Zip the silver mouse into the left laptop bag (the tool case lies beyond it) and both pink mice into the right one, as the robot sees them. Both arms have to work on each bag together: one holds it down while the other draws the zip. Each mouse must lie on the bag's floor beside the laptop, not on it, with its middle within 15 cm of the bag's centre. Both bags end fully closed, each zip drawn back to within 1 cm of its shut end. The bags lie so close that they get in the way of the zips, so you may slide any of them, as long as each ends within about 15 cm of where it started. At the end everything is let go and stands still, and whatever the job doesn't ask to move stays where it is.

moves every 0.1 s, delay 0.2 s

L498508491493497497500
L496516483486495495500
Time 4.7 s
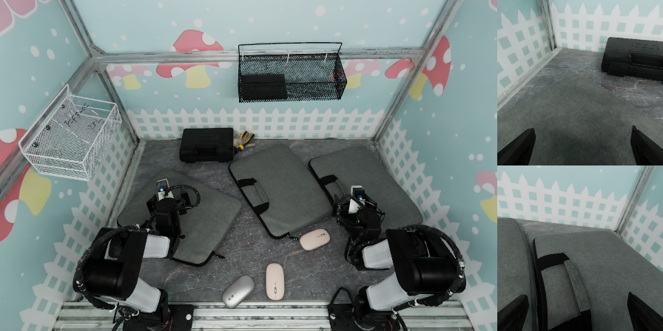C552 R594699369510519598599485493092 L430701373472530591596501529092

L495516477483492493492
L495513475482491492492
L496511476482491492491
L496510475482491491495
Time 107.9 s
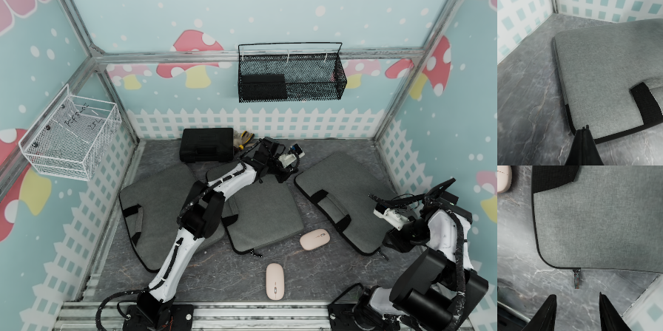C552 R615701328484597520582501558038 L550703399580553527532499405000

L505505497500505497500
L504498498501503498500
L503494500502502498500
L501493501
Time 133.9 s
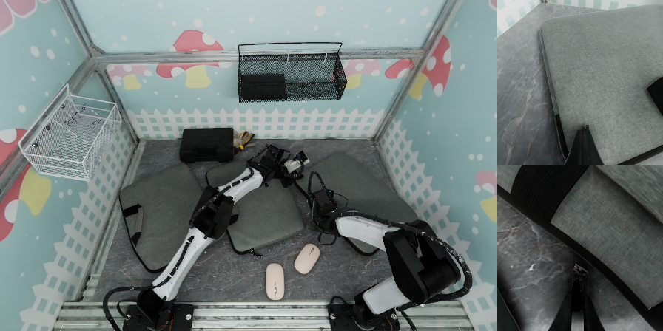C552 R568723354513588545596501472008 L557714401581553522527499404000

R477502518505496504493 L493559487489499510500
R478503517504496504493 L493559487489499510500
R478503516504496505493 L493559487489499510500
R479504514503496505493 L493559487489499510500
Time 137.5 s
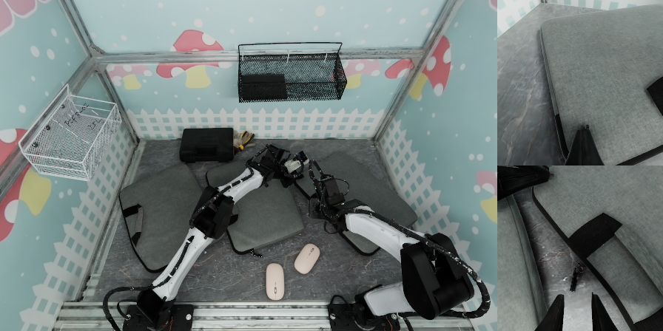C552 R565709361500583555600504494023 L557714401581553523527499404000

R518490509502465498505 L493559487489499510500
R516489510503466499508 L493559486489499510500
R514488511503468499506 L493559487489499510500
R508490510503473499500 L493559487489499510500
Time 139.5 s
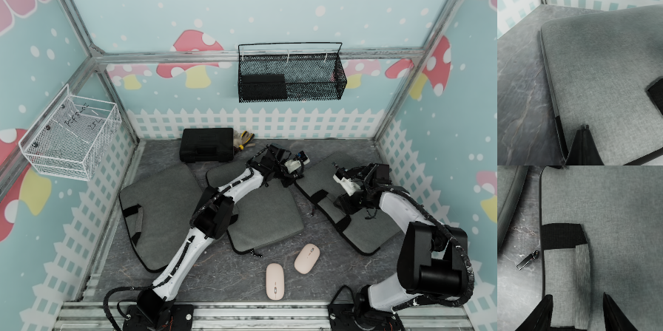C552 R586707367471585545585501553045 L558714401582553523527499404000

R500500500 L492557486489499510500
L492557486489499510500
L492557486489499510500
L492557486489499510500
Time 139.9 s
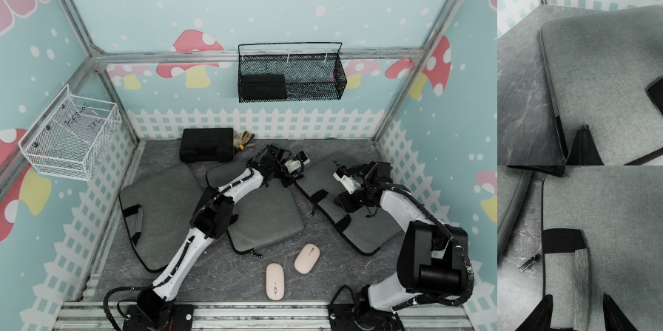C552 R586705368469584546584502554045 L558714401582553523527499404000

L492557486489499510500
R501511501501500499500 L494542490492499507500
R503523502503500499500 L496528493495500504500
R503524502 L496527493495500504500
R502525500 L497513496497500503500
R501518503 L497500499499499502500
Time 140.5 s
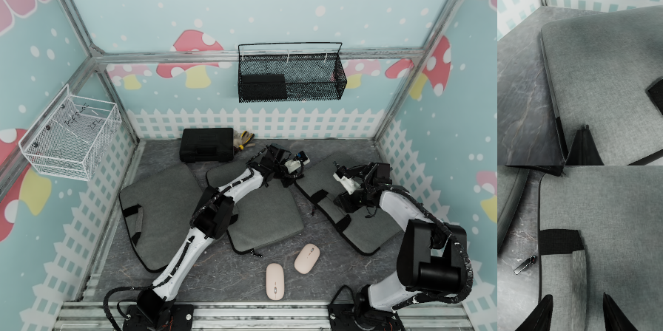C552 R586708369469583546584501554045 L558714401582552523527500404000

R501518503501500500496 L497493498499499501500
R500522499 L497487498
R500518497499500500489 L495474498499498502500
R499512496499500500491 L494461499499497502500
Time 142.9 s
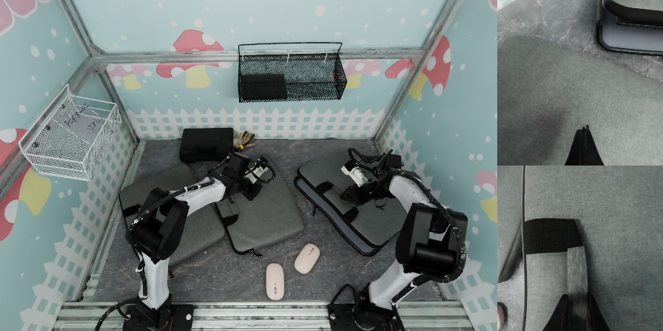C552 R589702370453581535582525552015 L512704381554572543565497424000

R502478497490499513490 L463469494504489499500
R502481497491499512490 L469471496504490499500
R501485497493499510490 L475474498504492499500
R499490496494499508490 L483479500504494498500
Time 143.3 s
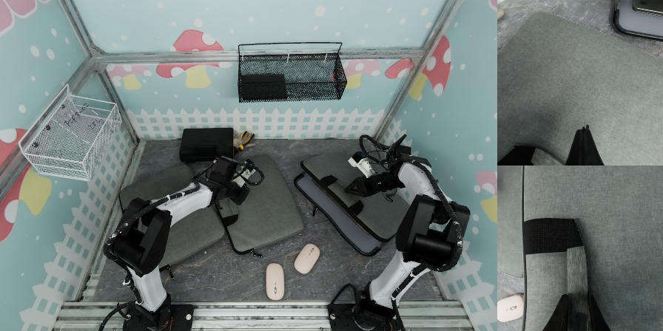C552 R591694372444578528578538549015 L500702376546575547573498431000

R501491499496500507490 L491481503505496497500
R502490501497500507490 L497481505505498497500
R503490502497500506490 L500480507506499496500
R503491503497500506490 L501478508506499496500
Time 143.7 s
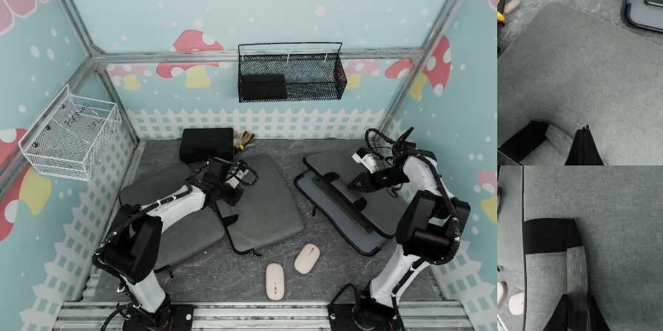C552 R592691373440576525576544548015 L494701374542577548576499435000

R504491504498500505490 L501478508506499496500
R504492505499500505490 L501478508506499496500
R504492505499500505490 L501479507506499496500
R504493505500501504490 L502483506505499497500
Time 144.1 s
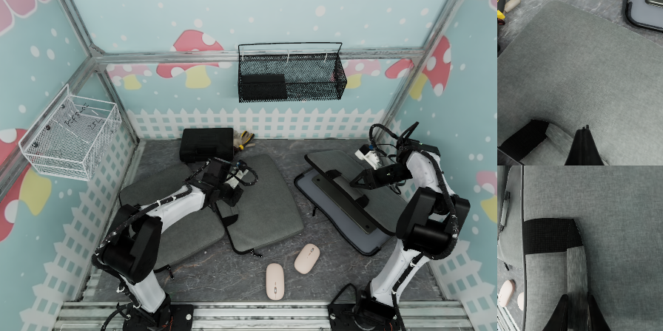C552 R593688373438575523575548546015 L494701374542577548576499435000

R503495504500501503490 L503488506504500498500
R502497503 L503494505
R502497504 L503496504
R502498504 L502497503
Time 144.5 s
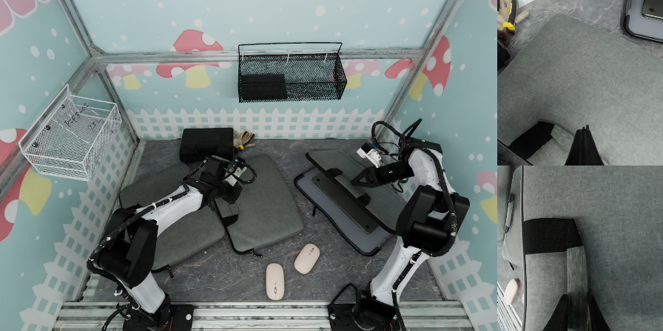C552 R594687374436574522573551546015 L494697375544574552577499436000

R502498504 L502498502
R502498504
R502498504
R500498503 L500502500
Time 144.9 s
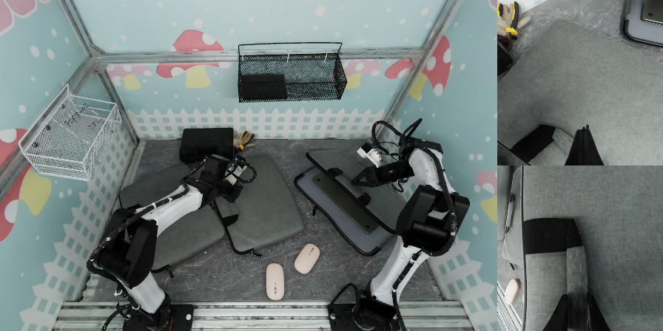C552 R594687374436574522573551545015 L494695376544572553577500436000

R499498502 L500503499
R498498501 L500503499
R498498501 L500503499
R498498501 L500503499
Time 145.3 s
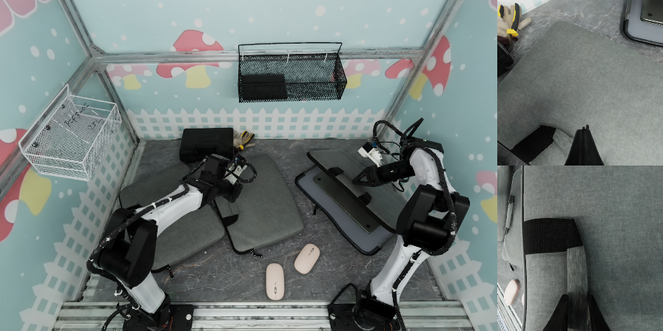C552 R595687375436573522573551545015 L494695376544572553577500436000

R498498501 L500503499
R498498501 L500503499
R498498500 L500503499
R498498500 L499502500
R498498500 L499502500
R498498500 L500502500
R498498500 L500502499
R498498500 L500502499
R499498500 L499502500
R498499500 L499502500
R498498500
R498499500
R499499500
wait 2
R500500500500500500490
R500500500500500500514
R500500500500500500513
R500500500500500500510
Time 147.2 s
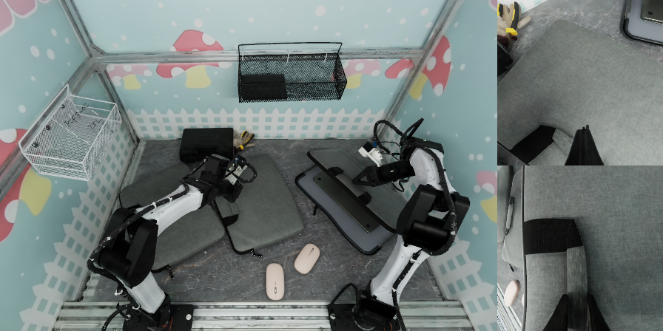C552 R595687375436573523573551545015 L494695376544573553577500436000

R503505496497500496500
R503506494496500496500
R503506494496500496500
R503504494496500496512
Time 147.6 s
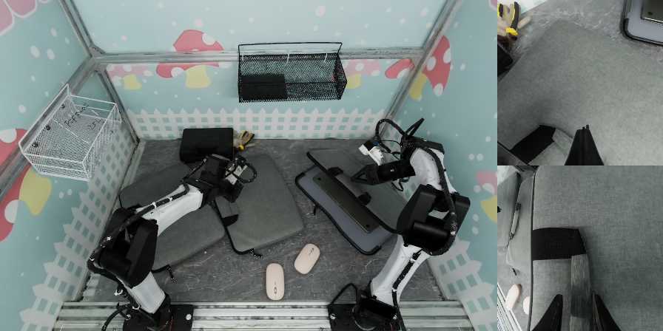C552 R594685376433570526572552547026 L494695376544573553577500436000

R503503494497500495512
R505498494496500496506
R507493493496500497500
R507482492496503495500
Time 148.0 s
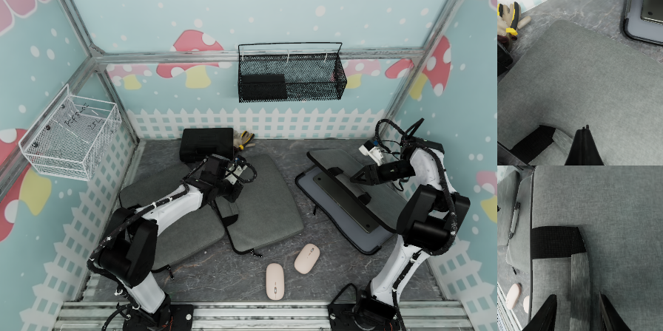C552 R594685376433570525572552546037 L494695376544573553577500436000

R506476491496507494500
R498479479494513491500
R490480468494519489500
R489486470494517490500
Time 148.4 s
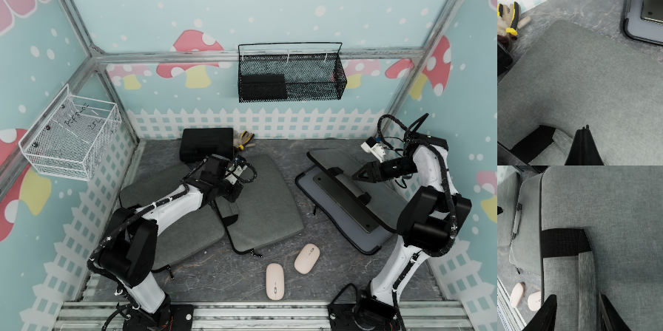C552 R595681376434571525573552545037 L494695376544573553577500436000

R488492473494518489500
R489500476493520489500
R492508478492519490500
R490507476494522489500
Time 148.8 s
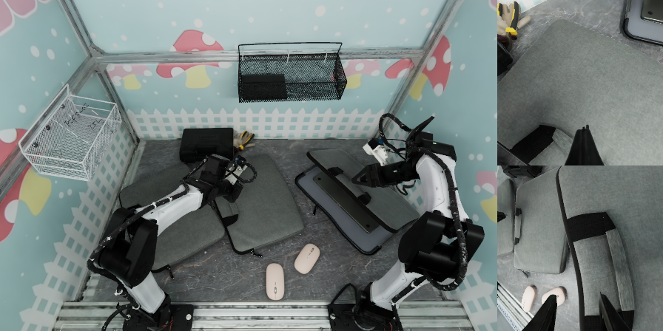C552 R589672364445577532583547531037 L494695376544573553577500436000

R490508477495525487500
R493510483496521489500
R494513486497522489510
R494519488497524488510
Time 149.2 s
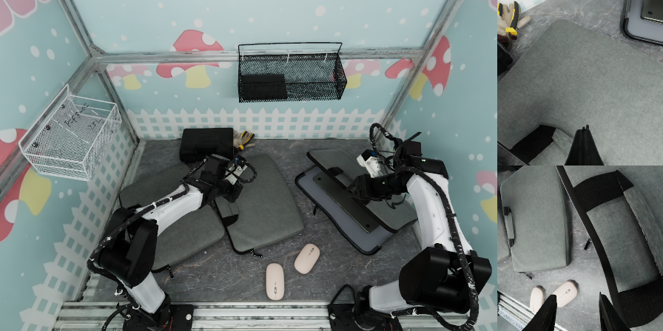C552 R581674353456583534590542514037 L494695376544573553577500436000

R495522488496522489506
R493520487498522489508
R495521490499524488507
R495522490499523489500
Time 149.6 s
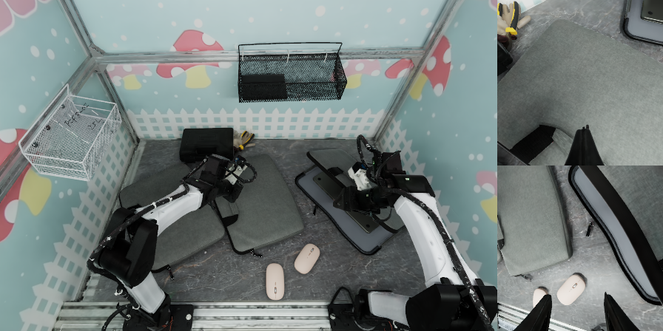C552 R574678345467588534594535500049 L494695376544573553577500436000

R493523490500524489508
R494523491501528488508
R495521493502526489500
R495520492502528489507
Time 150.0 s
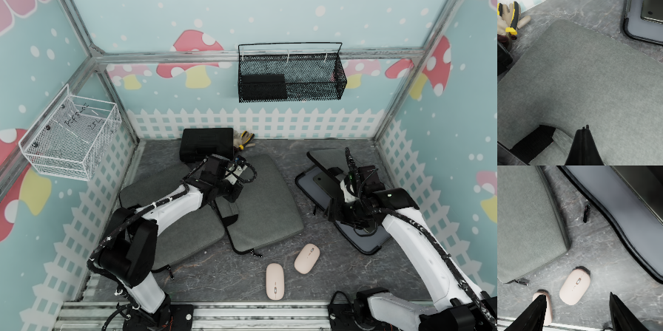C552 R567685338479592532595527486059 L494695376544573553577500436000

R495521492503530489507
R495519493503528489500
R494522491503528489508
R496522491503528488508
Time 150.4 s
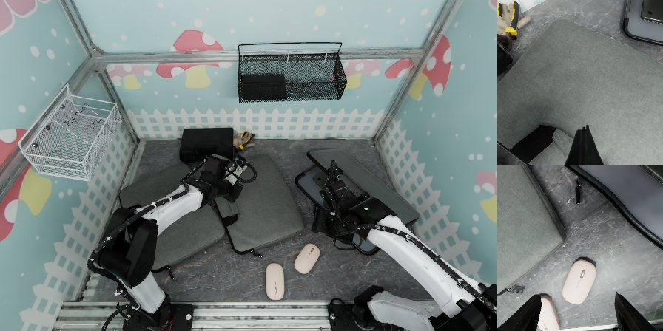C552 R561691331490595531594519471068 L494695376544573553577500436000

R496521488503525488500
R503514495504521490500
R506511498505518491507
R505510499505514491507
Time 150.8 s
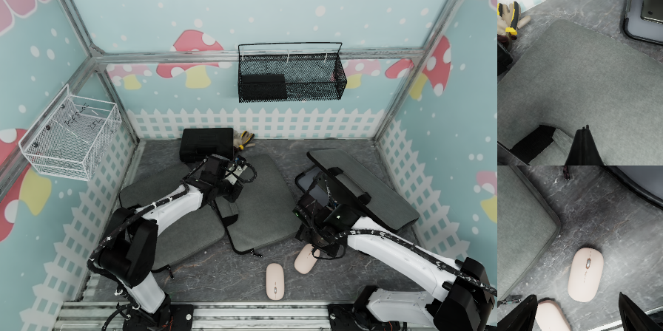C552 R553699325503596527588510453075 L494695376544573553577500436000

R503511498504511491500
R503510498504509491500
R505507501505508492500
R505505501505507492500
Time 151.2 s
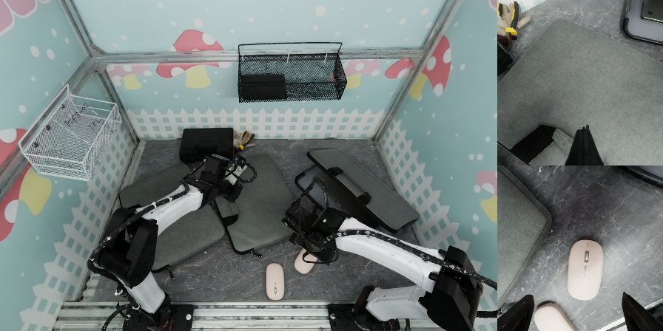C552 R551702322510596525583506445082 L494695376544573553577500436000

R505504502505506492500
R505504502505506492500
R504503503505505492500
R505501505506505493500
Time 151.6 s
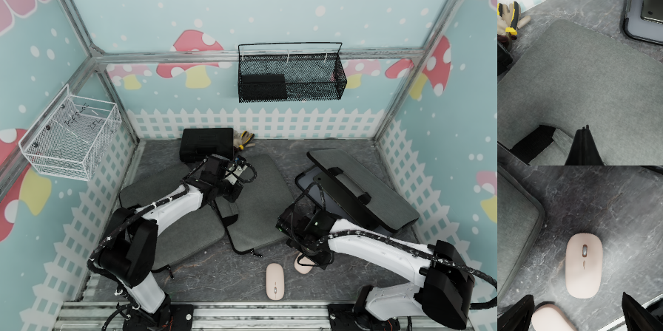C552 R550705320513597522581503441082 L494695376544573553577500436000

R506499507506504493500
R506497509507503494500
R507496509507502494500
R507496509507502495500
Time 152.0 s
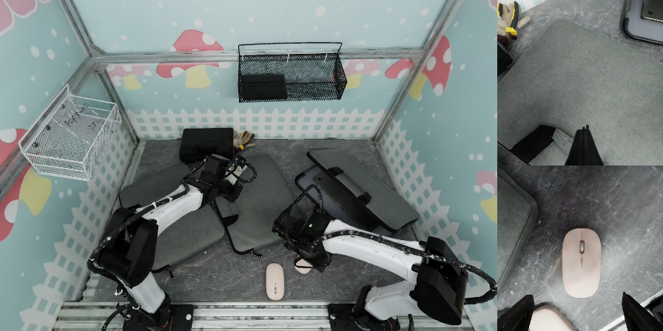C552 R549706318516597521579500439082 L494695376544573553577500436000

R507496509507501495500
R506496508506501495500
R505497507505501496500
R503498505503500497500
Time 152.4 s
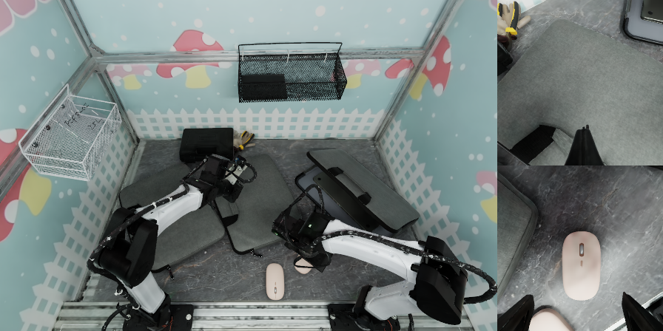C552 R550706319518596523578500438082 L494695376544573553577500436000

R502499503
hold
hold
hold
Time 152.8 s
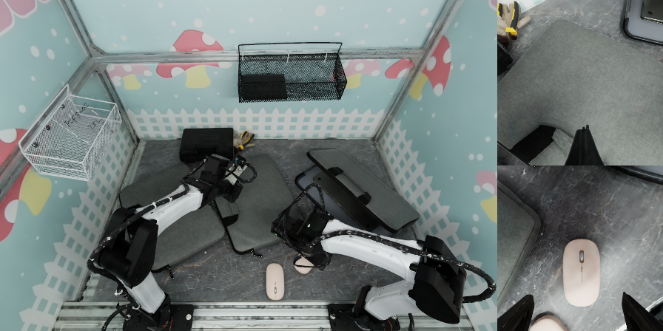C552 R551705321521594526578500438082 L494695376544573553577500436000

hold
R500515500500500501500
R500530500501501503500
R501541500502501503500
R500541500501501503500
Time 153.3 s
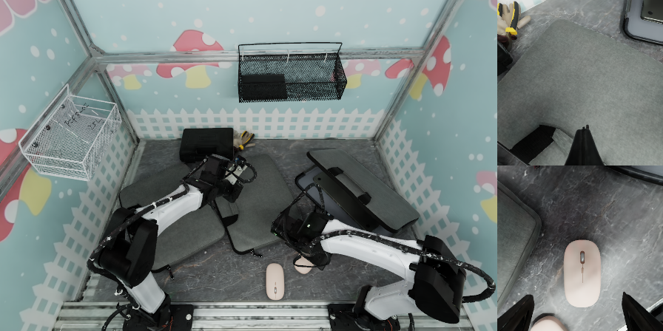C552 R551706321521594527578501438082 L494695376544573553577500436000

R496535504502501504500
R496530504501501503500
R499529502500501501500
R500520500500501501495
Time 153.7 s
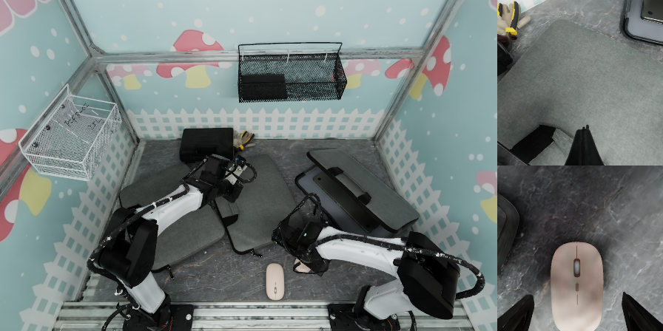C552 R552717320522594526578499438082 L494695376544573553577500436000

R500513500500501501495
R500506500500501502490
R502505500500501501490
R503505499500501501490
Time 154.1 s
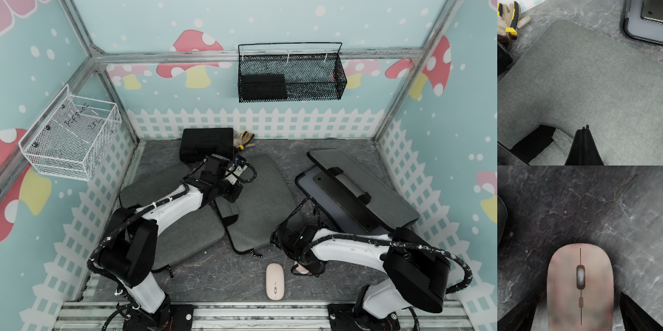C552 R552723321522594526578499438076 L494695376544573553577500436000

R503505498500501501493
R502504498
R501502499
hold
